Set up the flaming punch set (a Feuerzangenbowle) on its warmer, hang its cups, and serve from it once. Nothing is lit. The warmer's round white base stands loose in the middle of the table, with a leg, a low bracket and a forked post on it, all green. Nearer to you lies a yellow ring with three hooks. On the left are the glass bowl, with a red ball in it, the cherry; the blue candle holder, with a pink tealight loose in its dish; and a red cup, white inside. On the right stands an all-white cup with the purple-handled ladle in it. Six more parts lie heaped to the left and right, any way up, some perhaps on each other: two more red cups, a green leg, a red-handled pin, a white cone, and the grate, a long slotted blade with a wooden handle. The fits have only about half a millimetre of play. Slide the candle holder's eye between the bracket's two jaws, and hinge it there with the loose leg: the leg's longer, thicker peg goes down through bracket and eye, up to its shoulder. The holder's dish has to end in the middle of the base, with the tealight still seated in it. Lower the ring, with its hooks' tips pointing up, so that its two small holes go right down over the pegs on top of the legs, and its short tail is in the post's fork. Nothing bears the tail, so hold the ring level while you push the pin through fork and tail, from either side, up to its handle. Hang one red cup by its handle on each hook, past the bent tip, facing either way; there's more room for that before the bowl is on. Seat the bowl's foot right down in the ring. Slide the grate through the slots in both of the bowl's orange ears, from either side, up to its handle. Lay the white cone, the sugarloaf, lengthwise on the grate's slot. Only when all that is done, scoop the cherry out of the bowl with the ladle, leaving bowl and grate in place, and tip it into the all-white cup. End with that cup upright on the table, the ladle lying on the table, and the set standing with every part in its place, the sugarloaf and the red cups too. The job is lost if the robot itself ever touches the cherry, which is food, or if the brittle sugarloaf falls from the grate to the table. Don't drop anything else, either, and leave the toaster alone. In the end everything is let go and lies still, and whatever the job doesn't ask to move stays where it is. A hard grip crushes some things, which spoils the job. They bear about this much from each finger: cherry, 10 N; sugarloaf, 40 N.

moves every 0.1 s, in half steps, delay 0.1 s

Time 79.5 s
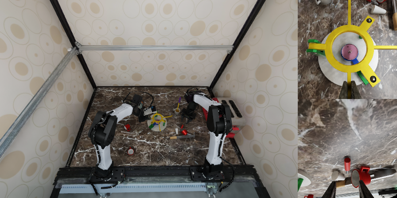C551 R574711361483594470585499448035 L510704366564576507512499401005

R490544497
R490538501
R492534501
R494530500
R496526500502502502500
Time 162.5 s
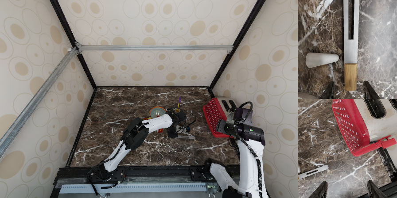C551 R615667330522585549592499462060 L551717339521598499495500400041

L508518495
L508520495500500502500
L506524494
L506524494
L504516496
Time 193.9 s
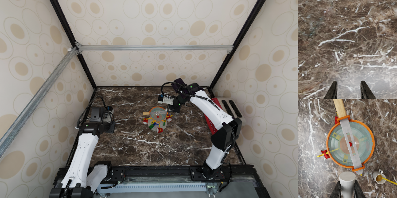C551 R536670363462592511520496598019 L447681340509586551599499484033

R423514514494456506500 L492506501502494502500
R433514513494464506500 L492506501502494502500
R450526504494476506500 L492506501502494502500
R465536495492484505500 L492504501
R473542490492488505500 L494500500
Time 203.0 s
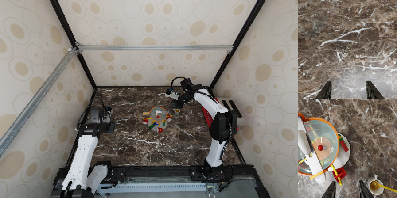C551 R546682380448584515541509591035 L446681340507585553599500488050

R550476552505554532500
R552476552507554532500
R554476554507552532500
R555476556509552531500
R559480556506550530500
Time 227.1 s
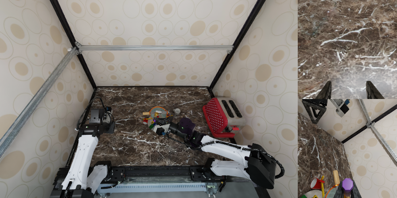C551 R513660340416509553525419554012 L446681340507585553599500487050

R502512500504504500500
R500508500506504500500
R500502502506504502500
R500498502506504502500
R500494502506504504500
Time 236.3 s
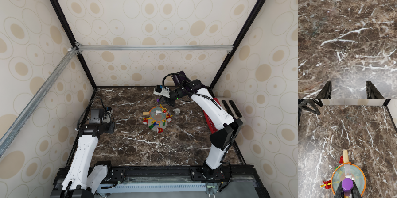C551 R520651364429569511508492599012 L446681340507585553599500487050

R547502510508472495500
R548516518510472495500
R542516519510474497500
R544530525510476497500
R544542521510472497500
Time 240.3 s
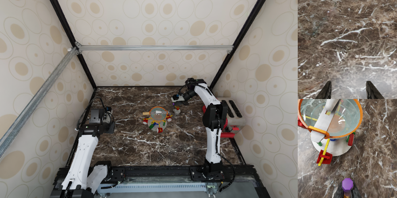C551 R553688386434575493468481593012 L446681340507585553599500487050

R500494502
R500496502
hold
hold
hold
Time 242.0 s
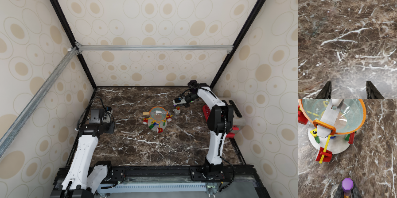C551 R555688384431573502469468589012 L446681340507585553599500487050

R496498502534494523500
R496500500534494523500
R496496502534494523500
R498496498534496523500
R498494498534496523500
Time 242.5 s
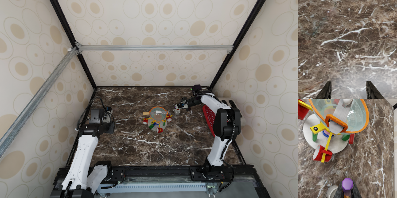C551 R556690382425565513472451582012 L446681340507585553599500487050

R498494498534496523500
R498494500534494523500
R498496498534494521500
R500496498534494521500
R500496496536494521500
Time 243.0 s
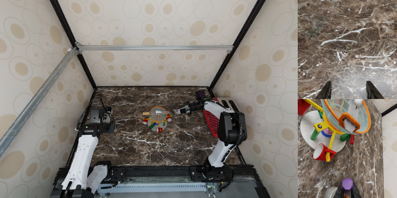C551 R558693378420555522477437574012 L446681340507585553599500487050

R500494496536494521500
R500492496536494521500
R500492496536494521500
R500492496536494521500
R500492496536494521500
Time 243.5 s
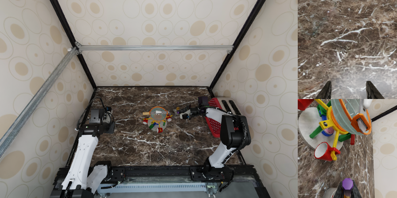C551 R560695376416545529483425564012 L446681340507585553599500487050

R500492494536494521500
R502492494534494521500
R501492492534494521500
R502492494526494518500
R499498492517494513500
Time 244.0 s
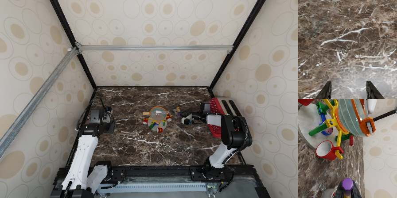C551 R561697374412530536490413549012 L446681340507585553599500487050

R497504492509494511500
R497514488503496510500
R499522484499496508500
R499526486495496508500
R499524488495496508500
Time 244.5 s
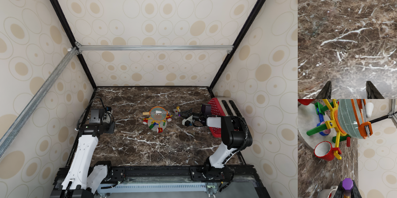C551 R561696373411525537493410542012 L446681340507585553599500487050

R497520490494496506500
R497516490494496506500
R497514492494498506500
R497514492494498506500
R497516492494498506500
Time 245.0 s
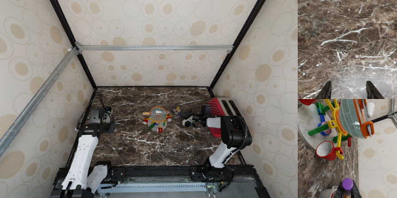C551 R562697372410524537494410542012 L446681340507585553599500487049

R497512492496498504500
R498506496
hold
hold
hold
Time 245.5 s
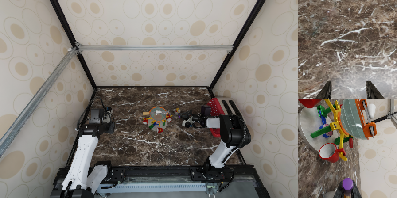C551 R561699372409522536495410544012 L446681340507585553599500487049

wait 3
R500496496496500500500
R500488494492500501500
R499476492492500501500
R500462494
R500444496498500500500
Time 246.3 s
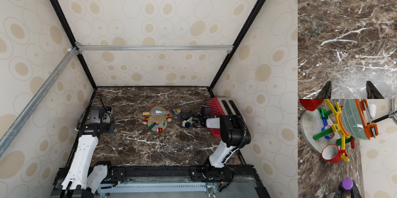C551 R561699370409523535496412547012 L446681340507585553599500487049

R498436498498498500500
R506436496489502493500
R513440489479506488500
R531450491474512476500
R548466498471518466500
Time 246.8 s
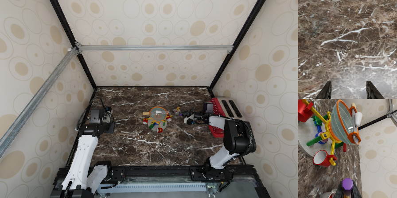C551 R561690370409525534495414551012 L446681340507585553599500487049

R556486500469522460500
R558500493464522457500
R553506490464520453500
R554504492466518451500
R552510492468516448500
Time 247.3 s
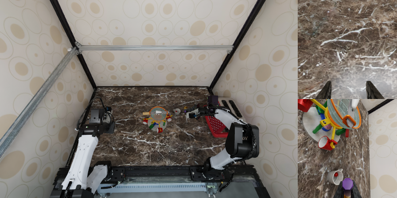C551 R571685372422550538486428568012 L446681340507585553599500487049

R549520490468514446500
R545532488466514447500
R541538487466512445500
R535538485468508444500
R535536485468508444500
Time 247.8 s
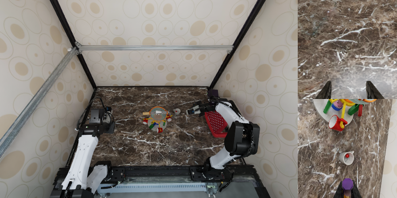C551 R578687374441573534476443579012 L446681340507585553599500487049

R533534485469508442500
R533532485471508442500
R531530486473506440500
R531528486473504440500
R531528486475502440500
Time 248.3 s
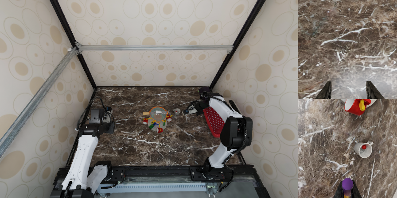C551 R581694374466592522464466587012 L446681340507585553599500487049

R531526486475502438500
R531524486477498438500
R531520488479496437500
R531520486481494437500
R531520488483492437500
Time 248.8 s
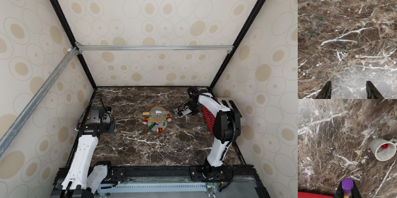C551 R581702374499600508455493589012 L446681340507585553599500487049

R529520490485490437500
R527520492485488439500
R520524496488488447500
R512524501490486455500
R512510499493490466500
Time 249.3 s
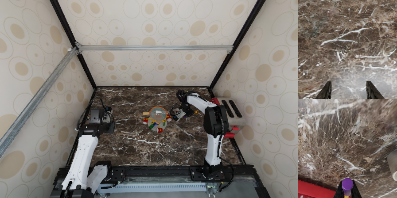C551 R581710374525597501451512586012 L446681340507585553599500487049

R516508497496492474500
R520506496499496482500
R520512494499496484500
R519516492497496484500
R519516490495496484500
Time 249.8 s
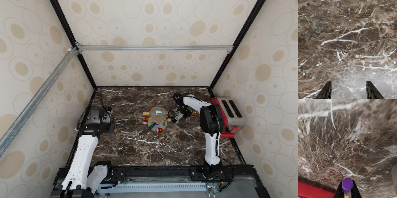C551 R581715374534594500450518585012 L446681340507585553599500487049

R517514493495494486500
R517512491495494486500
R517510491495494486500
R517510489495494486500
R519510488493494487500
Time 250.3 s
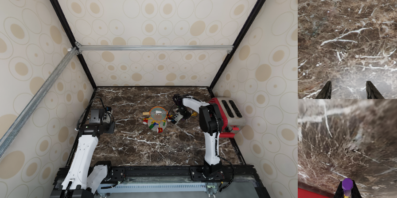C551 R581719374534594500450518585012 L446681340507585553599500487049

R519508488493494487500
R517502491493494487500
R517498489493494487500
R517498489493494487500
R517498489493494487500
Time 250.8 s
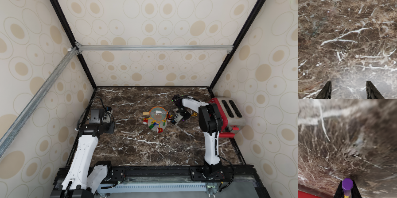C551 R581721374535594499450519585012 L446681340507585553599500487049

R515498489493494489500
R513496489493496489500
R511494489493496492500
R507494489496496494500
R504494494
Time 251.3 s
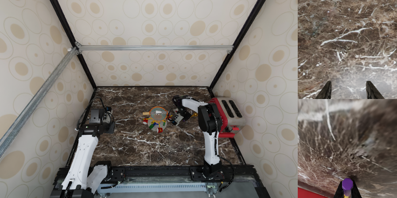C551 R583721373539592498450523584012 L446681340507585553599500487049

R500496498
R500496498
hold
hold
hold
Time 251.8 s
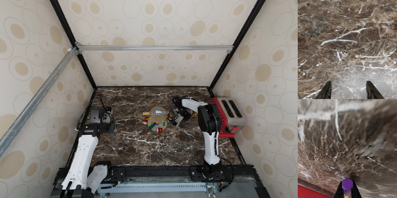C551 R583721373540592497449525583012 L446681340507585553599500487049

R498496502
R498496502
R498496502
R498496502
R498496502
R498496502502500502522
R498496502502500500522
R498496502502500502514
R496500504
R496500504
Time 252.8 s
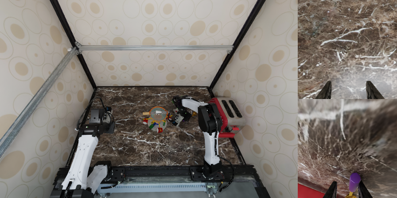C551 R584720372541591497449525582032 L446681340507585553599500487049

R496500504
R497482492496502500500
R496466480492502499500
R490436481490502497500
R485410487494502498500
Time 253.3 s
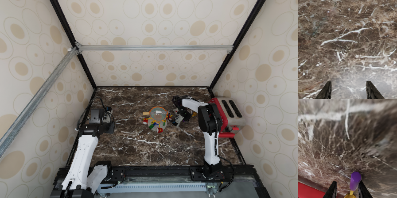C551 R584720372541591496449526582032 L446681340507585553599500487049

R492398499498500500500
R504398498498498500500
R542408495498500500500
R574418496498502500500
R592434493
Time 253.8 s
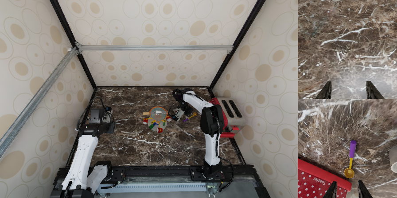C551 R581703374540592500447523582033 L446681340507585553599500487049

R586448495
R564462495
R546472496496496496500
R532478499
R530478500
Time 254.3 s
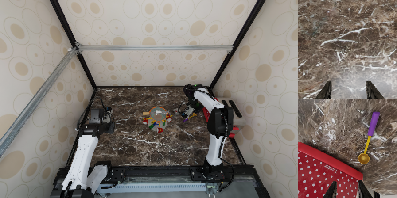C551 R595695373539592498449523583033 L446681340507585553599500487049

R532478499
R532476499
R532476499502502498500
R530476502
R528478502
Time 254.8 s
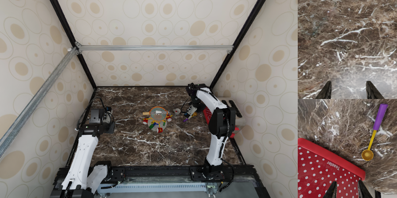C551 R599693373539592498449524582033 L446681340507585553599500487049

R528480502
R520482500
R516484501
R512484501
R512484501
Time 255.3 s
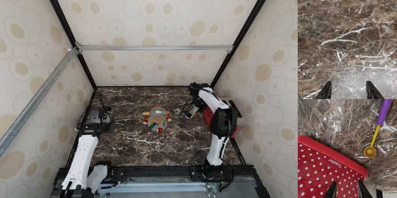C551 R602692373538592498449523583033 L446681340507585553599500487049

R512486501
R512486499
R510488499
R508492497
R504496500
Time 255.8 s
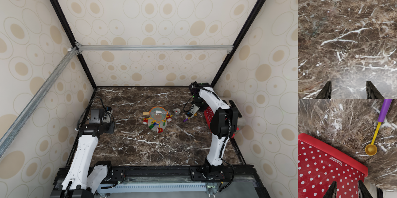C551 R603690373539592498449523583033 L446681340507585553599500487049

hold
hold
hold
hold
hold
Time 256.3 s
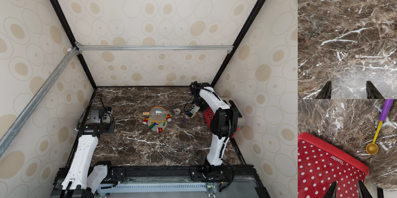C551 R603690373540592498449524583033 L446681340507585553599500487049

hold
hold
hold
hold
hold
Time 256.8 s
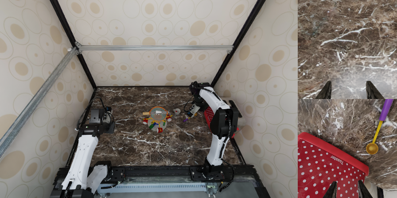C551 R603690373540592498449524583033 L446681340507585553599500487049

hold
hold
hold
hold
hold
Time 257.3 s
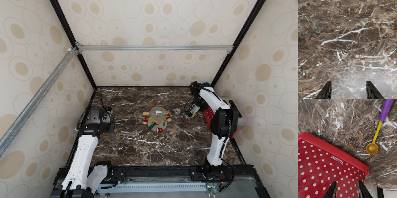C551 R603690373540592498449524583033 L446681340507585553599500487049

done
